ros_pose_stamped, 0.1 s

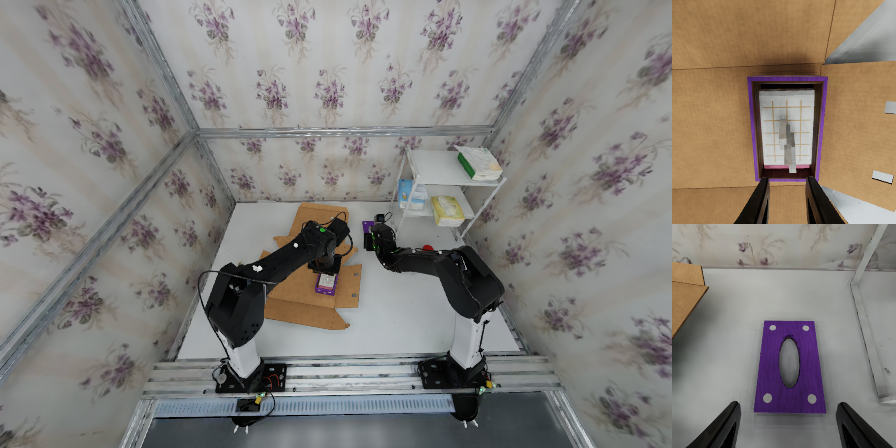R 485 -121 65, 85 2 -53, 2 -100 0, 70. L 299 82 105, 14 -4 -99, -22 -98 1, 26. Camera -56 59 788, 64 -1 -77, -2 -100 1
right_pose: {position: {x: 0.4852, y: -0.1208, z: 0.0648}, orientation: {x: -0.874, y: -0.007, z: -0.486, w: 0.005}}
right_gripper: {position: 0.0700}
left_pose: {position: {x: 0.2993, y: 0.0824, z: 0.1045}, orientation: {x: 0.991, y: -0.111, z: 0.070, w: 0.011}}
left_gripper: {position: 0.0260}

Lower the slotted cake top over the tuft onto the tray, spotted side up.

right_pose: {position: {x: 0.4963, y: -0.1221, z: 0.0529}, orientation: {x: -0.874, y: -0.007, z: -0.485, w: 0.006}}
right_gripper: {position: 0.0924}
left_pose: {position: {x: 0.2994, y: 0.0823, z: 0.1045}, orientation: {x: 0.991, y: -0.111, z: 0.070, w: 0.011}}
left_gripper: {position: 0.0262}
